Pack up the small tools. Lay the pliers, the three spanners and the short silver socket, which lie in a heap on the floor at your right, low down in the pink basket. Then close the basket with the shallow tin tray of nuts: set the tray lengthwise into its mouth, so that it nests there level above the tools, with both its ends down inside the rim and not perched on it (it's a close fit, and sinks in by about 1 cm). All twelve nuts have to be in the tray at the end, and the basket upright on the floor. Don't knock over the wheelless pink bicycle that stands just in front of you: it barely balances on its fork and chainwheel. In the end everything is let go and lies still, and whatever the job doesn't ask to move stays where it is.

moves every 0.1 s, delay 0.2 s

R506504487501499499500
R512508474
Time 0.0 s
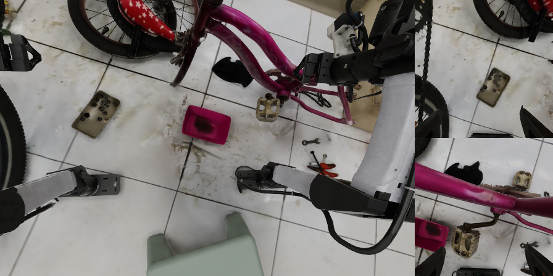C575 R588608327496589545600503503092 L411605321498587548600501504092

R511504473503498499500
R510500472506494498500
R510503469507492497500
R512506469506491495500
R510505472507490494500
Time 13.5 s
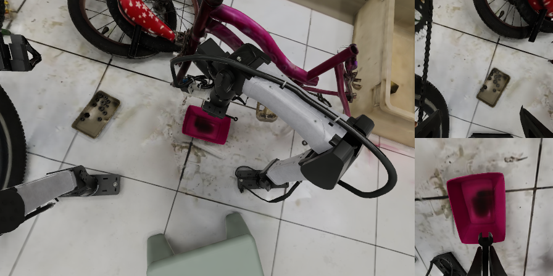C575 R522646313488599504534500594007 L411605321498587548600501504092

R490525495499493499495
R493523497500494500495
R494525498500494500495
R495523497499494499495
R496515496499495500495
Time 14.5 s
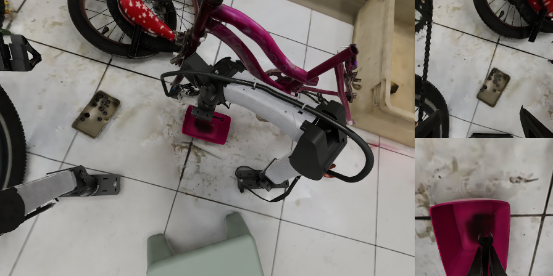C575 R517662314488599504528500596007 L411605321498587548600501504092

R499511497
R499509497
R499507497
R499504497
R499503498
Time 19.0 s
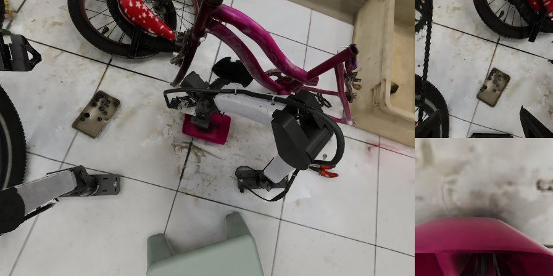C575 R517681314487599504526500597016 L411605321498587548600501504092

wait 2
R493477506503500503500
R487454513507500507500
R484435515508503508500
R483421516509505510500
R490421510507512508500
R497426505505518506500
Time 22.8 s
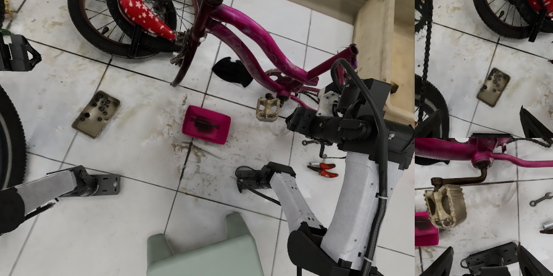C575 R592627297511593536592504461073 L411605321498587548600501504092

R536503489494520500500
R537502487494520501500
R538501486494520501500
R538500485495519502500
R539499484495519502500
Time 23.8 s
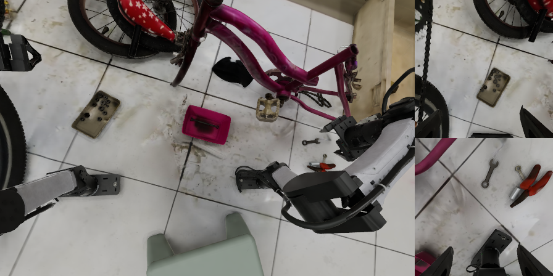C575 R621637286508600505550501414073 L411605321498587548600501504092

R529500484497511502500
R531502483498510501500
R535502481499511500500
R539504479499512500500
R539508480499512499500
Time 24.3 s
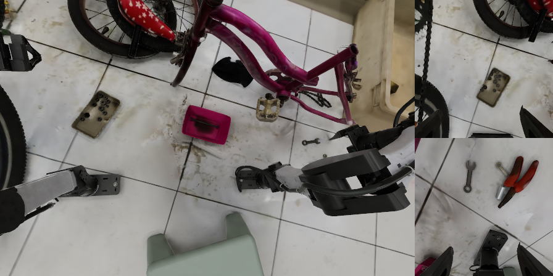C575 R632642279500600500533500406073 L411605321498587548600501504092

R538510480499512498500
R537512480499513497500
R527505485499509497500
R524510487499510497500
R526515487499512496500
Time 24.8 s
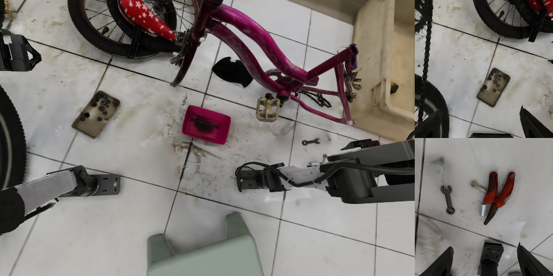C575 R645650271495600499515500401073 L411605321498587548600501504092

R527523485499515497500
R516517487499511499500
R507519490498509501500
R505520492498508500500
R505522492498508500500
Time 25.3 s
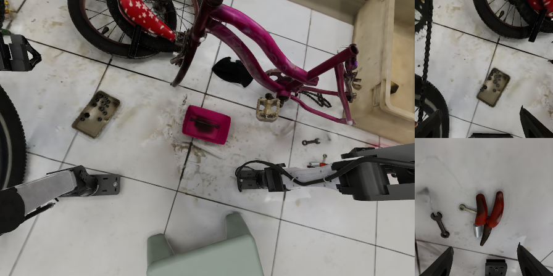C575 R653658268499600500502500400073 L411605321498587548600501504092

R503520492498507501500
R502512493498506500500
R501510494498504500500
R501509494
R501509494
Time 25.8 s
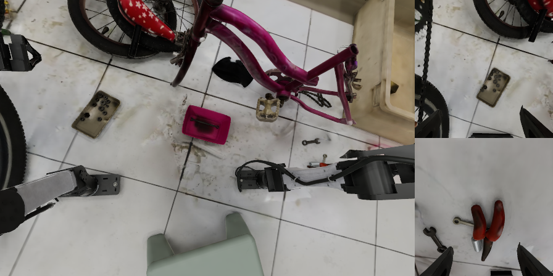C575 R655666268498600500494500400073 L411605321498587548600501504092

R500509494
R500508494
R500508494
R501507494
R501504495
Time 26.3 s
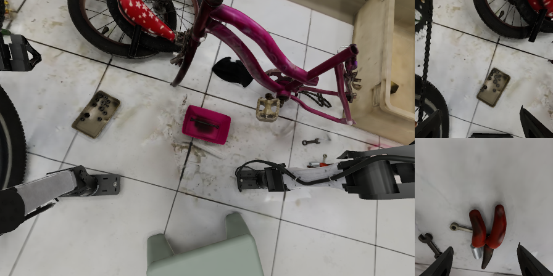C575 R655670267498600500494500400073 L411605321498587548600501504092

R501501495
R501500495
R501500495
R501499495
R501499495
R501499495
R501499495
R501499495
R501499495
R501499496
R501500497
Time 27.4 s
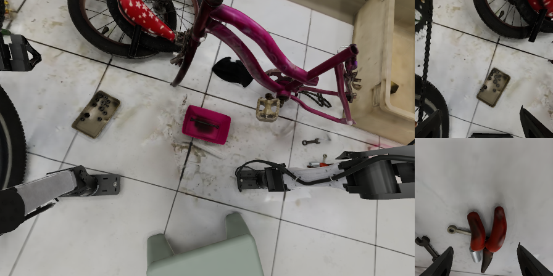C575 R655671267498600500493499400073 L411605321498587548600501504092

hold
hold
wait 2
R498508500
R497516500
R495517500
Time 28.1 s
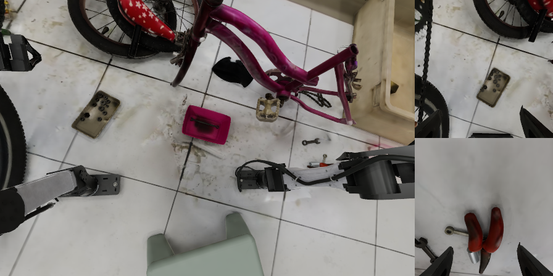C575 R655672266499600499493499400073 L411605321498587548600501504092

R495515500
R497514500
R498513500
R498511500
R498508500
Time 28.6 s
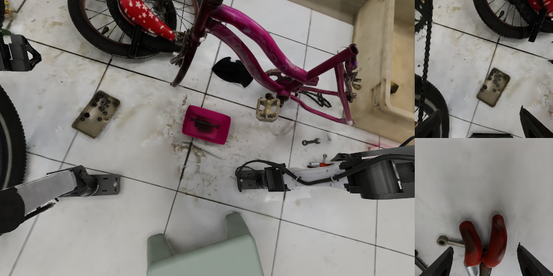C575 R654678266499600499493498400073 L411605321498587548600501504092

R498507500
R499508500
R499510500
R499508500
R498505500
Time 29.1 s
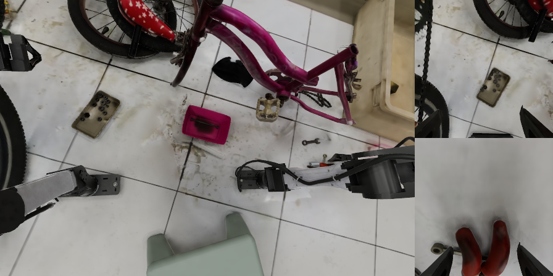C575 R654681266499600499493499400073 L411605321498587548600501504092

R499502500
hold
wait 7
R500500500500499500460
R500500500500499500460
R500500500500499500460
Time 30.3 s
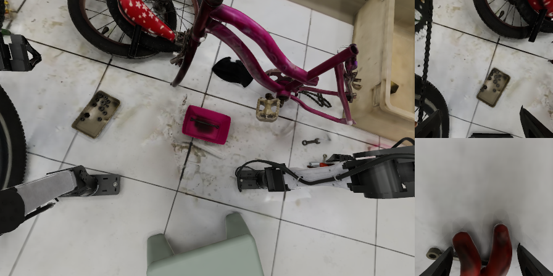C575 R653682266498600498493498400059 L411605321498587548600501504092

R500500501501500500460
R500500501501500500460
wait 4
R511479502501499495490
R521457503501499489490
R522441503501498488490
R523429503502497487490
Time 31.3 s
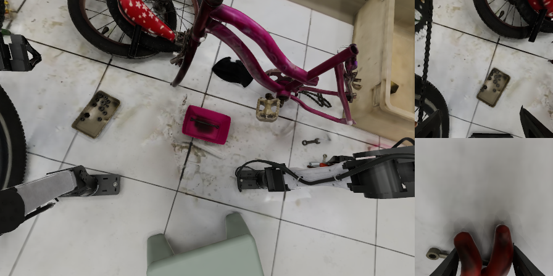C575 R653679266498600498493498400059 L411605321498587548600501504092

R513425505501491488490
R503426507501485490490
R491428513500480491490
R484429519500476491490
R473436528501473492490
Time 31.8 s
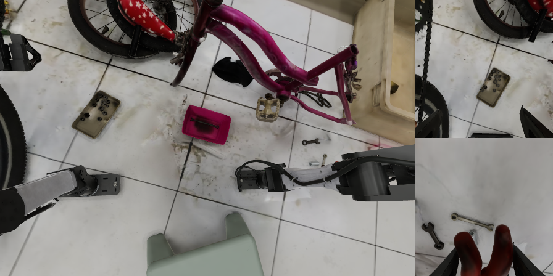C575 R653657266501600499502499400059 L411605321498587548600501504092

R466442532501472492490
R466455532502475491490
R470464531503479490490
R472471528503482491490
R468477527503482492490
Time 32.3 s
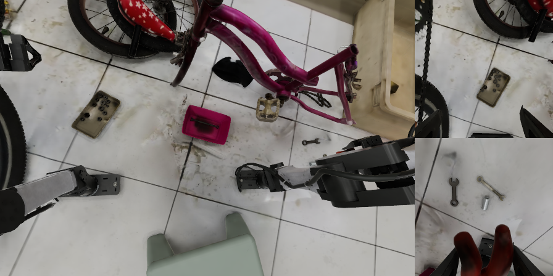C575 R638640277505600500533499406059 L411605321498587548600501504092

R466480527504481492490
R470484521504485493490
R468486519504485493490
R465487520505483493490
R471488516505486495490
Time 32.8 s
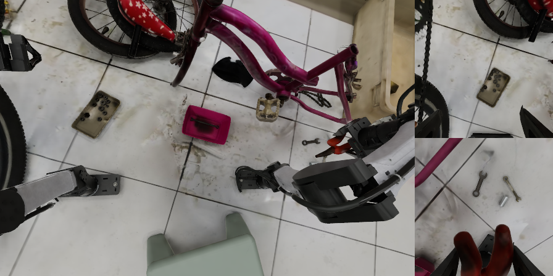C575 R626634287513599507555498417059 L411605321498587548600501504092

R470488514505486495490
R465490516505484495490
R471491512505487496490
R470490510506487496490
R466492511505484497490
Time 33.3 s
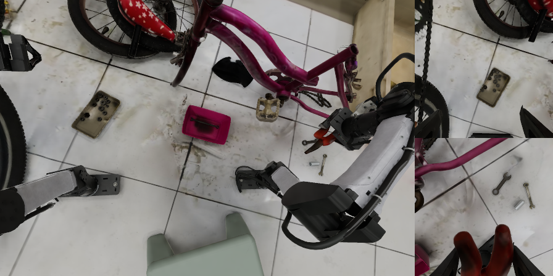C575 R614631294516597516573499432059 L411605321498587548600501504092

R459491512506479496490
R459490509507479496490
R460490506507479497490
R461491504507480498490
R462493502505479499490
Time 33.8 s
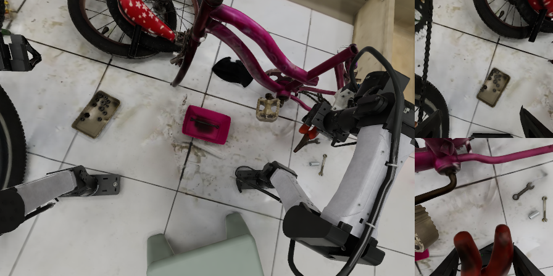C575 R598629299513595527590500456059 L411605321498587548600501504092

R462494501505479499490
R463495500504479500490
R463495499503479500490
R463496499502479500490
R463496499501479501490
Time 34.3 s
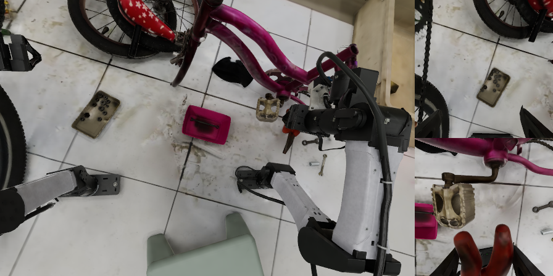C575 R581628301502594534600501491059 L411605321498587548600501504092

R463497500499480500490
R462497501498480500490
R460497503496480499490
R459495505496481499490
R470490505500487500490
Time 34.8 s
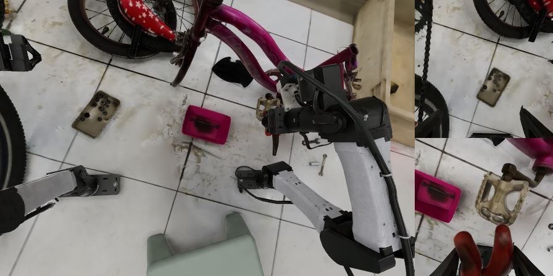C575 R566631300493596526598501521059 L411605321498587548600501504092

R469491505499488499490
R464491506499487499490
R466492507499488499490
R466495507498487498490
R462494508499485498490
